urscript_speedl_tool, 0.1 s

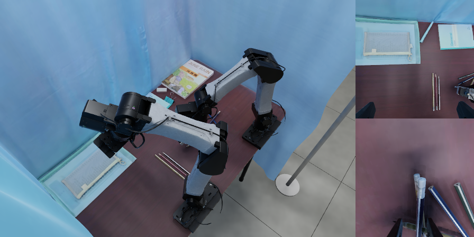R 72 976 628, -5 100 -6, -56 2 83, 31. L -190 668 443, -30 85 43, 66 -14 74, 95. Camera 1005, -1 80 60, 100 1 0

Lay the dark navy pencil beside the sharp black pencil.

speedl(in_tool([0.000, 0.000, -0.008, 0.00, 0.00, 0.00]), a=5) # right
rq_move(168) # right
speedl(in_tool([0.000, 0.000, 0.000, 0.00, 0.00, 0.00]), a=5) # left
rq_move(0) # left
